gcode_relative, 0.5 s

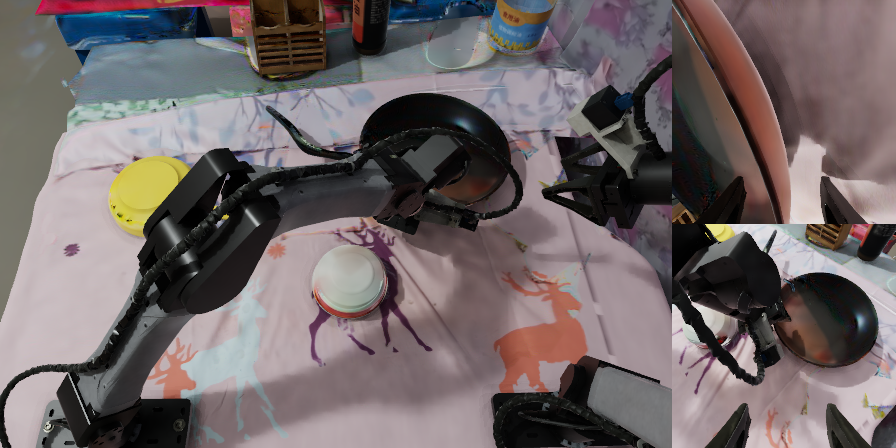R 255 -278 232, 46 60 -65, 79 -61 0, 55. L 352 -121 31, 49 -20 -85, -78 34 -53, 54. Camera -78 9 722, 49 -1 -87, -2 -100 0

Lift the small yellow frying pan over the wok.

T2 G91 G1 X-23.6 Y32.4 Z41.3 A1.0 B2.5 C1.3 S54.6
